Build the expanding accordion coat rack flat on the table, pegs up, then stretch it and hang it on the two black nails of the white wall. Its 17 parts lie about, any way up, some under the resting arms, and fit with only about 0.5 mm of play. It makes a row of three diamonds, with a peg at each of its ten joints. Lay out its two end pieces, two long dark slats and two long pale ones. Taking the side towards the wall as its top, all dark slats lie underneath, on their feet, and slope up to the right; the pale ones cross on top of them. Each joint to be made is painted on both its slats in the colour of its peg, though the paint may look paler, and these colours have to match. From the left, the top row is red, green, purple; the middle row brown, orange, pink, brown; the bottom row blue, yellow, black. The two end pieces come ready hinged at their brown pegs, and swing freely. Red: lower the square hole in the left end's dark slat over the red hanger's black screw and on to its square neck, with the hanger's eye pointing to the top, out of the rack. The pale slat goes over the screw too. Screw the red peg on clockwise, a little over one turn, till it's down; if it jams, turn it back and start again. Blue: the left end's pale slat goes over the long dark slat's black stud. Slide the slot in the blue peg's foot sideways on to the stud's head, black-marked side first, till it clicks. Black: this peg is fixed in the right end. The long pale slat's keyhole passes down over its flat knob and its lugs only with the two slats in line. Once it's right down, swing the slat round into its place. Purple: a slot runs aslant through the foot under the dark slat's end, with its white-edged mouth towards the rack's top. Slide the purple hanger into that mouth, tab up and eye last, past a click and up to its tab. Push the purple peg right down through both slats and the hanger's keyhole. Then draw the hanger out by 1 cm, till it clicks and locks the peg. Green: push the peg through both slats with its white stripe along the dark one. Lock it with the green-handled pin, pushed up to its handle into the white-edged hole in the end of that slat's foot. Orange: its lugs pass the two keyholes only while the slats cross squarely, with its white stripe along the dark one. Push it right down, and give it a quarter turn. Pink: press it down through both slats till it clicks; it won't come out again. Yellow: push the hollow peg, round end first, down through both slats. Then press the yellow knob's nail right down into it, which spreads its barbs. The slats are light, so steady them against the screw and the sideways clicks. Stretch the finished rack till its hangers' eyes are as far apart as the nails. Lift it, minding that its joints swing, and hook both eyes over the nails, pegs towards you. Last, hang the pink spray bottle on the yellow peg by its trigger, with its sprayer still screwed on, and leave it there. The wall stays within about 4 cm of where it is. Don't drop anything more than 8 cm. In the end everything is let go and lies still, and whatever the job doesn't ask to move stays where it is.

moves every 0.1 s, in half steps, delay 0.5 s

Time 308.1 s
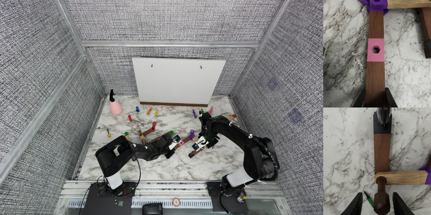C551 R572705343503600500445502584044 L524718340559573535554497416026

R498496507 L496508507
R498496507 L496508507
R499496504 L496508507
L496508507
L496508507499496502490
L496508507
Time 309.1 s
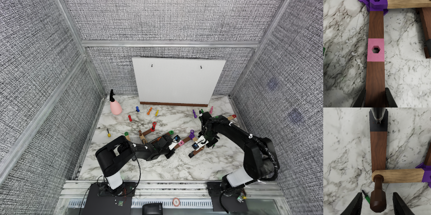C551 R572705344503600502445500584044 L524718340559573535554497416026

R506422492498508500500 L496508507
R508452498500522500500 L496508507
R509480510505534503500 L496508507
R510502522509544504500 L496508507
R507510537514548507500 L496508507
R504514547519550510500 L496508507
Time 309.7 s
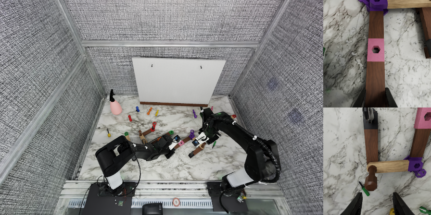C551 R571694347500600507446494584044 L524718340559573535554497416026

R502520549521552511500 L496508507
R501522551522552513500 L496508507
R499520554522552515500 L496508507
R500518558523552517500 L496508507
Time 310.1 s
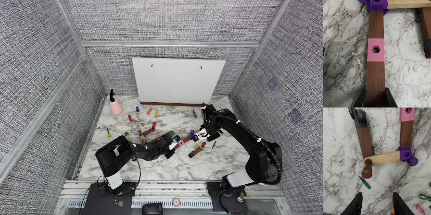C551 R572690350500599512461489592044 L524718340559573535554497416026

R501518560525552518500 L496508507
R501518560526550520500 L496508507
R499518560526550522500 L496508507
R499514562527550524500 L496508507
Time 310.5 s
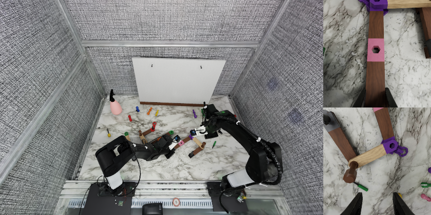C551 R573693357499598520485480597044 L524718340559573535554497416026

R498512565527550524500 L496508507
R498512565527550526500 L496508507
R498514565526550528500 L496508507
R500518564524548529500 L496508507
